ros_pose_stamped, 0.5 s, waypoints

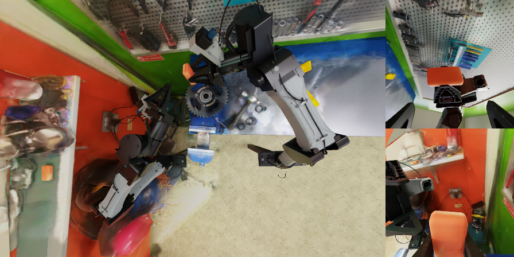R 336 62 418, -6 97 -22, 97 1 -23, 35. L 274 112 432, 86 -51 -6, 18 19 97, 91. Camera 150 -11 826, 5 19 -98, -6 -98 -20
right_pose: {position: {x: 0.3360, y: 0.0621, z: 0.4182}, orientation: {x: -0.597, y: -0.502, z: -0.372, w: 0.503}}
right_gripper: {position: 0.0354}
left_pose: {position: {x: 0.2739, y: 0.1119, z: 0.4324}, orientation: {x: 0.583, y: 0.436, z: 0.259, w: 0.634}}
left_gripper: {position: 0.0913}

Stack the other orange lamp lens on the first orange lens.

right_pose: {position: {x: 0.3239, y: 0.0666, z: 0.4304}, orientation: {x: -0.579, y: -0.514, z: -0.372, w: 0.512}}
right_gripper: {position: 0.0215}
left_pose: {position: {x: 0.2724, y: 0.1119, z: 0.4332}, orientation: {x: 0.579, y: 0.437, z: 0.257, w: 0.638}}
left_gripper: {position: 0.0917}
